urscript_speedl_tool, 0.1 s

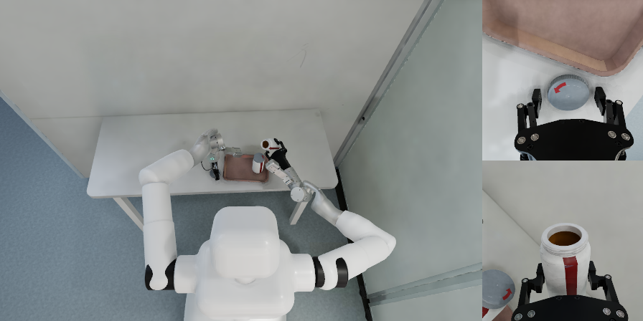R 159 1072 716, -43 -4 90, 67 -69 28, 53. L -101 1241 673, 0 100 0, 35 0 -94, 66. Camera 1257, 2 86 51, 100 -2 0

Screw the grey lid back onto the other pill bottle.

speedl(in_tool([0.000, 0.000, 0.000, 0.00, 0.00, 0.00]), a=5) # right
rq_move(209) # right
speedl(in_tool([0.001, -0.004, -0.001, -0.01, -0.01, 0.06]), a=5) # left
rq_move(153) # left
